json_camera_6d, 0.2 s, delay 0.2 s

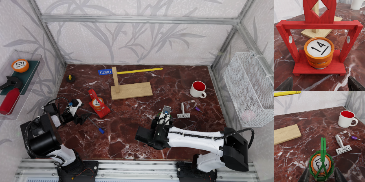R 140 133 832, 28 -48 83, 95 25 -18, 39. L -302 109 965, 70 -32 64, 67 62 -42, 82. Camera 945, 1 -57 -82
{"right": {"position": [0.140, 0.133, 0.832], "rotation": [0.122, -0.841, -0.526, 0.951, 0.251, -0.180], "gripper": 0.039}, "left": {"position": [-0.302, 0.109, 0.965], "rotation": [0.266, -0.721, -0.640, 0.666, 0.618, -0.418], "gripper": 0.082}}

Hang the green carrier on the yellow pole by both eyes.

{"right": {"position": [0.142, 0.123, 0.821], "rotation": [0.113, -0.800, -0.589, 0.950, 0.260, -0.171], "gripper": 0.040}, "left": {"position": [-0.302, 0.109, 0.965], "rotation": [0.266, -0.721, -0.640, 0.666, 0.618, -0.419], "gripper": 0.083}}
